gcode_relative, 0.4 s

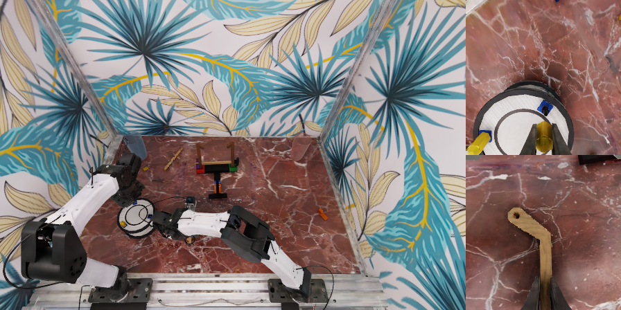R 229 88 21, 44 -8 -90, -10 -99 4, 11. L 293 319 130, 18 23 -96, 82 -57 2, 15. Camera -110 -60 911, 63 -2 -78, 0 -100 2

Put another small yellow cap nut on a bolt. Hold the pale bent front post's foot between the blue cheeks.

T1 G91 G1 X-0.2 Y0.4 Z-11.8 A0.0 B-0.3 C-0.4 S0.0
T2 G91 G1 X0.1 Y-0.2 Z-0.7 A0.0 B-0.1 C-0.2 S0.0
